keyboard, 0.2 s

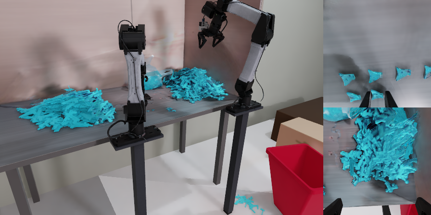R 260 193 1336, -21 90 39, 88 0 48, 95. L -110 489 1061, 1 100 0, 92 -1 39, 19. Camera 505, 0 40 92, 100 0 0

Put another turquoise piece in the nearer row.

L> d2 r17 w6 i3 e1
